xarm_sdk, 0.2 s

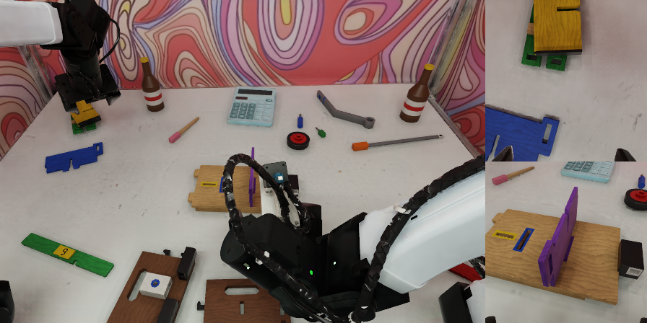R 202 -63 77, 91 16 -38, 18 -98 1, 87. L 483 316 114, 42 31 -85, 56 -83 -3, 66. Camera -127 -34 495, 74 2 -68, 0 -100 -3
right.set_servo_cartesian([201.8, -63.0, 76.8, 179.1, -67.8, 11.0])
right.set_gripper_position(771)
left.set_servo_cartesian([483.4, 315.6, 113.6, -178.1, -31.3, 33.1])
left.set_gripper_position(584)

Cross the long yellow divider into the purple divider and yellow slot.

right.set_servo_cartesian([201.9, -63.2, 77.1, 179.1, -67.8, 11.0])
right.set_gripper_position(781)
left.set_servo_cartesian([502.9, 332.1, 118.1, -179.6, -34.8, 35.9])
left.set_gripper_position(594)
